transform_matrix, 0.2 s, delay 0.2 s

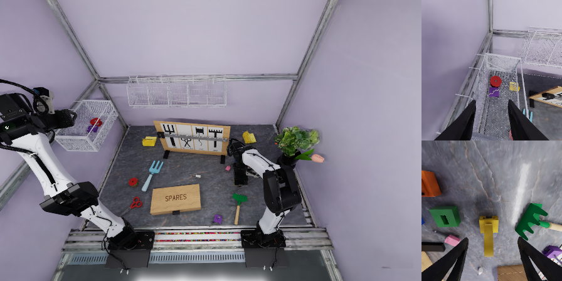R 280 -217 56, -3 1 -100, -100 1 3, 78. L 388 525 438, 85 15 -50, 17 -99 -1, 50. Camera -120 -66 886, 63 0 -77, -1 -100 -1
right matrix: -0.005 -1.000 -0.028 0.280 -1.000 0.005 0.006 -0.217 -0.005 0.028 -1.000 0.056; gripper: 0.078
left matrix: 0.497 0.166 0.852 0.388 0.079 -0.986 0.146 0.525 0.864 -0.006 -0.503 0.438; gripper: 0.050

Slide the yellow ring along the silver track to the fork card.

right matrix: -0.014 -1.000 0.000 0.284 -1.000 0.014 0.014 -0.217 -0.014 0.000 -1.000 0.032
left matrix: 0.499 0.166 0.851 0.388 0.077 -0.986 0.147 0.525 0.863 -0.007 -0.505 0.438; gripper: 0.049
